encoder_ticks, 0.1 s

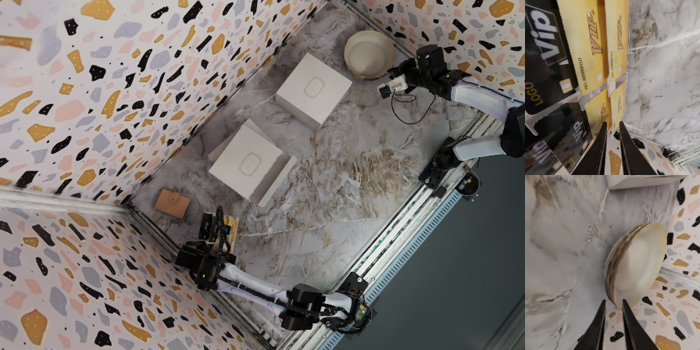R joints -22 84 44 -13 -4 -96, 338 -432 79, 60 -16 -78, 75 -21 62, 22. L joints 19 128 113 -74 -1 82, 408 449 76, 0 1 -100, -89 -46 -1, 16. Camera 367 282 1164, 10 -13 -99, -79 -62 0
1797,2999,2544,1901,2004,957,22,2269,3507,3329,1202,2032,2979,16

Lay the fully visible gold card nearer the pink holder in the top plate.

1797,3016,2543,1914,2002,959,22,2272,3509,3307,1224,2031,2977,16
